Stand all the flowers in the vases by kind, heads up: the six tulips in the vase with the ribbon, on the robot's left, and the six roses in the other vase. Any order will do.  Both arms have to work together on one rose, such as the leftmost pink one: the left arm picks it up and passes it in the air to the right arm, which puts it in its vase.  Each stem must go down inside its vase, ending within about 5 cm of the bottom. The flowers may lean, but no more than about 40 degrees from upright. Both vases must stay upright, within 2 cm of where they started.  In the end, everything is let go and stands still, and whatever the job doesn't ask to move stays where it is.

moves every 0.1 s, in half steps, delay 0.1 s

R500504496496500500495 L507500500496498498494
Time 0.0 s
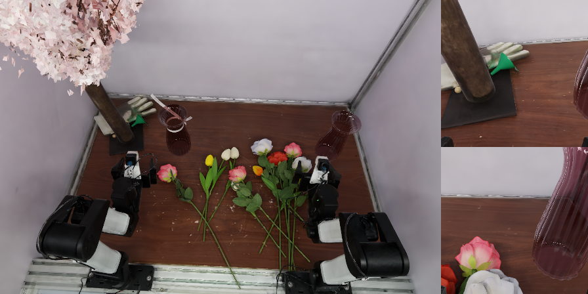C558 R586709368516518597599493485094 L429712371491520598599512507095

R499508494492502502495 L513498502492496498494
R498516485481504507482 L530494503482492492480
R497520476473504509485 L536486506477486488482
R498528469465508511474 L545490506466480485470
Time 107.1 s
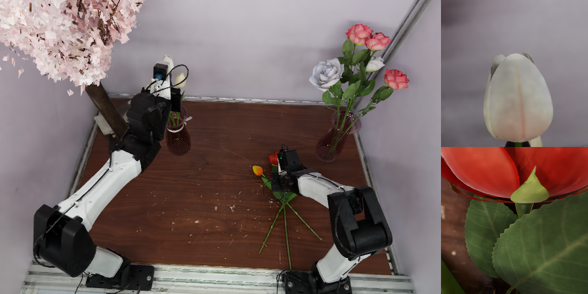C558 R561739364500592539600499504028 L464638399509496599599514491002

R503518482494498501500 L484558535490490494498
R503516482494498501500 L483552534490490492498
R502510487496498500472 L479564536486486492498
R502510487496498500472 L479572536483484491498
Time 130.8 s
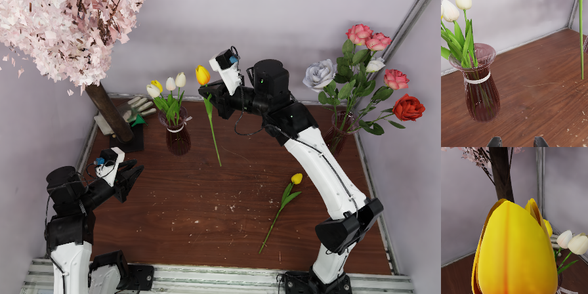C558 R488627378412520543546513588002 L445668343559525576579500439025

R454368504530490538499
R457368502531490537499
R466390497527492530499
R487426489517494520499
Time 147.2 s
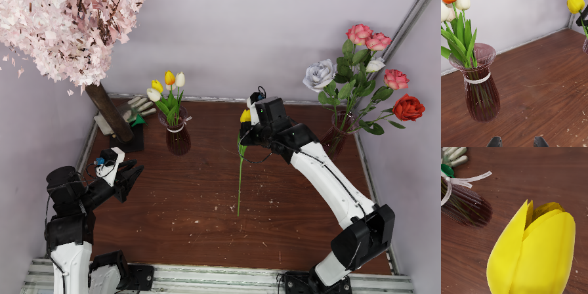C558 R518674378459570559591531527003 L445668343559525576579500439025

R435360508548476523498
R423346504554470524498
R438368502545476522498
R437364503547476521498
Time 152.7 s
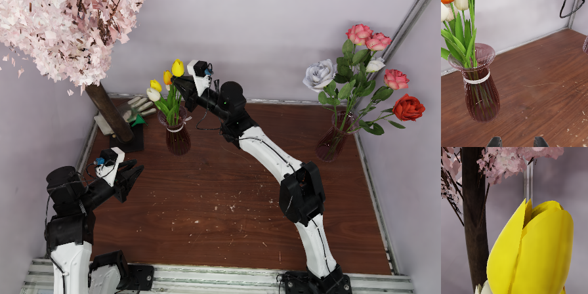C558 R467644402414482548548504587003 L445668343559525576579500439025

R479646547471504490498
R479646543471504490498
R483644538470504492498
R487628533474504492498
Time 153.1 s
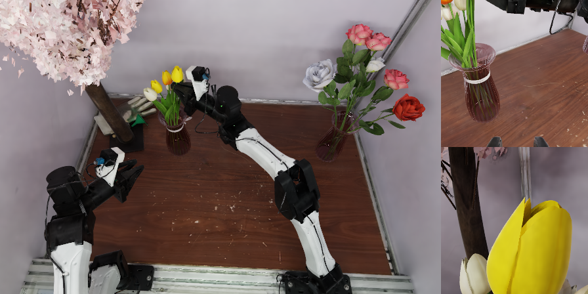C558 R465654405414488549548510587003 L445668343559525576579500439025

R490616529477504493498
R492598526483504494524
R494584522485504495524
R494578522487504494517
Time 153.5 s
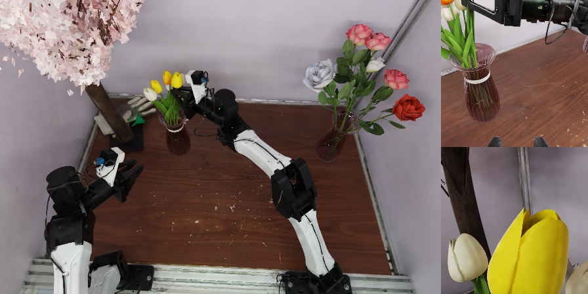C558 R464661406413491549548514587017 L445668343559525576579500439025

R496578521487506494500
R495578519487504494500
R494578522487504494500
R505570513488504495500
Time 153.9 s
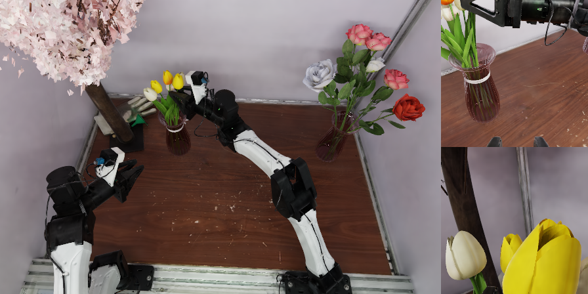C558 R464663407414492550548515586025 L445668343559525576579500439025

R517548501491504496500
R546510480
R567468465505502504500
R563428465511502507500
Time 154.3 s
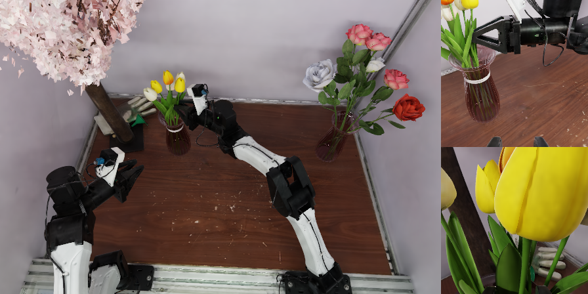C558 R467681407414503552551521583025 L445668343559525576579500439025

R565396457518500510500
R565394450519498512500
R569414443515496510500
R549420457515494510500
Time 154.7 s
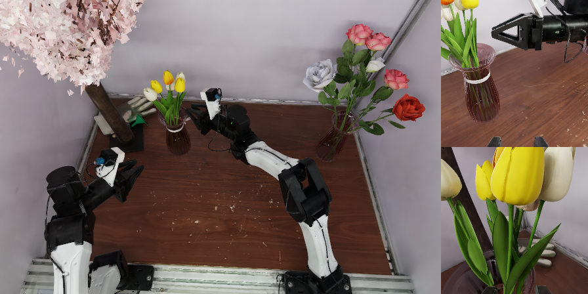C558 R478678402416503554554521582025 L445668343559525576579500439025

R541424464515494510500
R534432463514494508500
R534440459510494506500
R531434463513494506500
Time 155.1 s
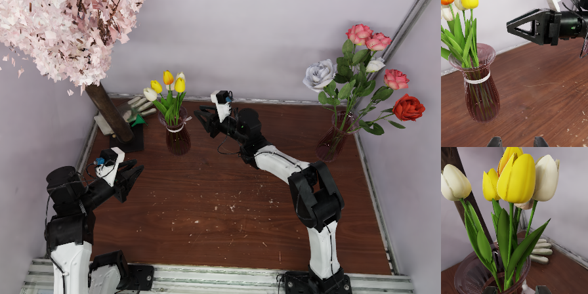C558 R484676399416501554553521582025 L445668343559525576579500439025

R529430467513494506500
R524434470513494506500
R520440472510494506500
R519444473510494506500
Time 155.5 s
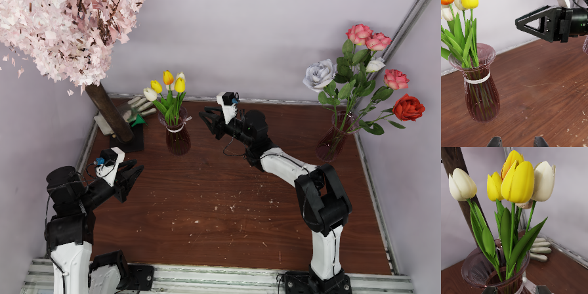C558 R488674396416500554553520582025 L445668343559525576579500439025

R520446472510496506500
R520444472510496506500
R515444475510496506500
R510442478512496505500
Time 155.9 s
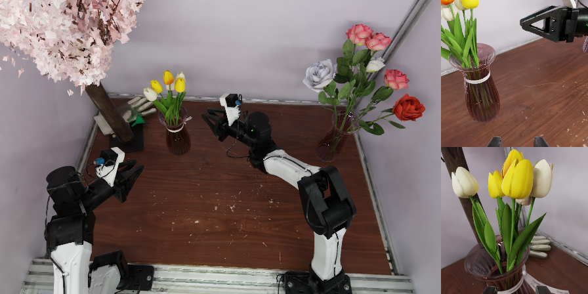C558 R491674395416501554553521582025 L445668343559525576579500439025

R508444482512494505500
R506448483510494506500
R506450483510496506500
R506450483510496506500
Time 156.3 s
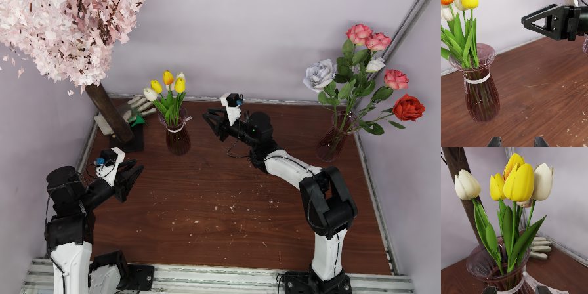C558 R491673394416500554552520583025 L445668343559525576579500439025

R504454484509496504500
R503466489506498503500
R501488497
R499504503
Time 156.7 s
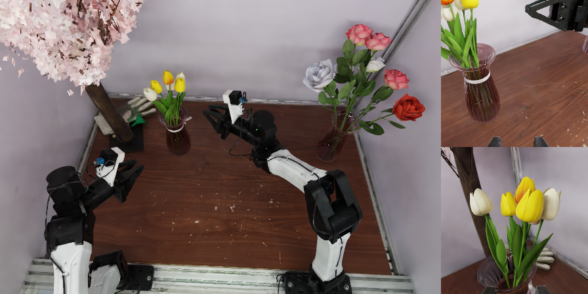C558 R492666392415495552551517584025 L445668343559525576579500439025

R499510503
R499510503
R499510503
R499510503
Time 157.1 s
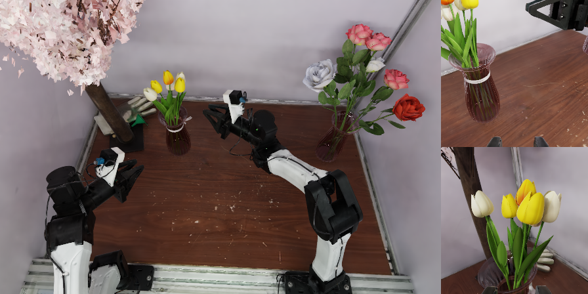C558 R492666392415495552551517585025 L445668343559525576579500439025

R499510503
R499510503
R499510503
R499508503
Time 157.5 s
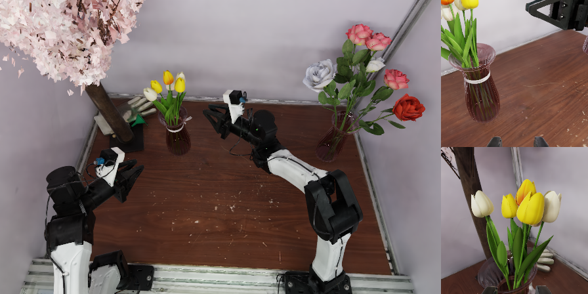C558 R492666392415495552551517585025 L445668343559525576579500439025

R499508503
R498508501
R498508501
R498508501
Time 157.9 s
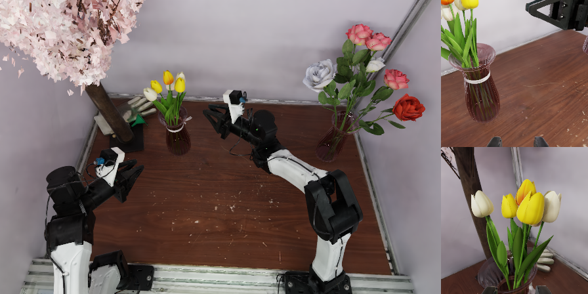C558 R492666392415495552551517585025 L445668343559525576579500439025

R498508501
R498508501
R498506501
R498506501
R498506501
R498504501
R498504501
done
